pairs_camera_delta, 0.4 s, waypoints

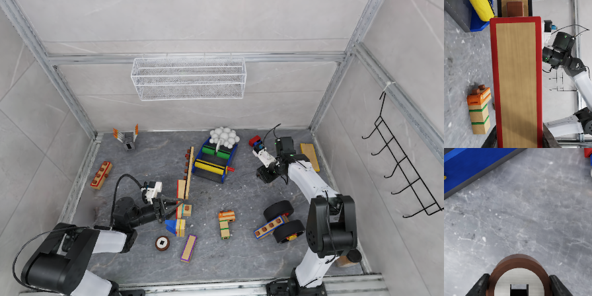R 172 102 953, -32 22 92, 79 -47 39, 51. L -153 202 825, 91 -25 33, 14 -58 -81, 31. Camera 912, 2 -61 -79

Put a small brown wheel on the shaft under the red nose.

R: position x=-36 y=+33 z=-69 rotation rx=+0.8 ry=-8.4 rz=-8.9 grip=-41 | L: position x=-1 y=-1 z=+0 rotation rx=+3.0 ry=-0.2 rz=+0.5 grip=-31
